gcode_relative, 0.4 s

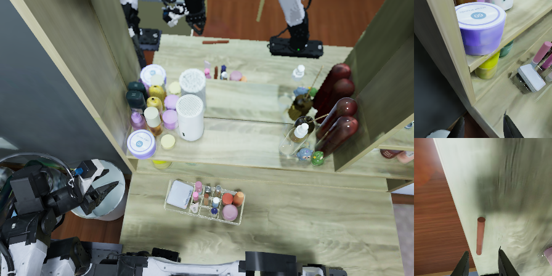R -2 52 76, 6 -19 -98, 99 -9 8, 29. L 207 237 141, 62 -62 -48, -71 -71 0, 38. Camera 16 -23 896, 40 2 -92, 8 -100 1

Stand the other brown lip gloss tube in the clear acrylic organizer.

T1 G91 G1 X15.3 Y-14.5 Z-21.6 A-3.5 B0.2 C-2.8 S28.0
T2 G91 G1 X0.0 Y0.0 Z0.0 A0.0 B0.0 C0.0 S38.6
